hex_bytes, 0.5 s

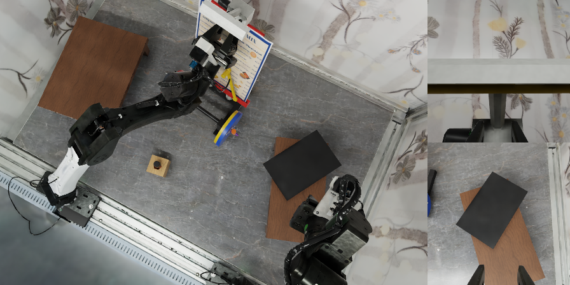R 233 729 -11, 25 82 52, 90 0 -44, 32. L 37 630 388, 48 -64 60, 79 2 -61, 28. Camera 1022, -1 98 18, 100 1 0

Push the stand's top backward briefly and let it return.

800800800800800800A9F75C7D55B581973780BB27
